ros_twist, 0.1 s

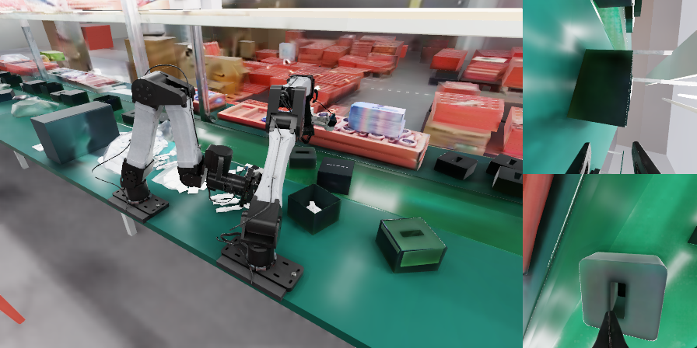R 536 -81 86, 32 -1 -95, -83 -49 -27, 0. L 183 -154 68, 41 -88 -24, 10 -22 97, 39. Camera -393 -500 545, 71 48 -52, 55 -83 -1

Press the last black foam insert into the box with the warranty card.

right_twist: {linear: {x: 0.002, y: 0.006, z: -0.003}, angular: {x: 0.00, y: 0.00, z: 0.00}}
right_gripper: {position: 0.000}
left_twist: {linear: {x: 0.000, y: 0.000, z: -0.006}, angular: {x: 0.03, y: -0.02, z: 0.01}}
left_gripper: {position: 0.040}
